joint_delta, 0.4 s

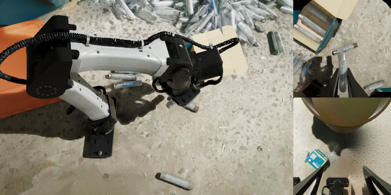R joints -12 78 97 -84 -6 -12, 277 -273 307, 44 0 -90, 1 -100 0, 94. L joints 14 76 52 -55 -6 -29, 238 306 104, 16 15 -98, 68 -73 0, 19. Camera 145 1 750, -1 42 -91, 100 3 0

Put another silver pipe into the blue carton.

L612590617461477395488
